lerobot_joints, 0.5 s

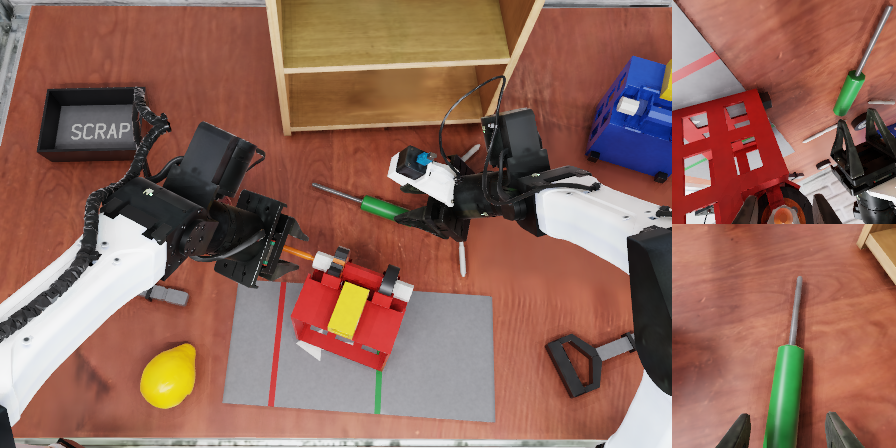R joints 16 113 62 -8 -41 -48, 379 -81 47, 19 74 -64, 97 -25 0, 45. L joints -27 90 62 -38 27 -97, 280 70 126, 10 -57 -82, 88 -34 35, 33. Camera 22 22 855, 37 0 -93, 0 -100 0
{"right_j1.pos": 15.7, "right_j2.pos": 112.8, "right_j3.pos": 61.5, "right_j4.pos": -7.7, "right_j5.pos": -41.4, "right_j6.pos": -48.1, "right_grip.pos": 48, "left_j1.pos": -27.4, "left_j2.pos": 90.4, "left_j3.pos": 62.5, "left_j4.pos": -38.1, "left_j5.pos": 27.2, "left_j6.pos": -97.1, "left_grip.pos": 35}

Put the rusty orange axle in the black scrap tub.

{"right_j1.pos": 15.8, "right_j2.pos": 112.9, "right_j3.pos": 61.8, "right_j4.pos": -8.0, "right_j5.pos": -41.3, "right_j6.pos": -48.0, "right_grip.pos": 49, "left_j1.pos": -27.4, "left_j2.pos": 90.4, "left_j3.pos": 62.5, "left_j4.pos": -38.1, "left_j5.pos": 27.2, "left_j6.pos": -97.1, "left_grip.pos": 0}
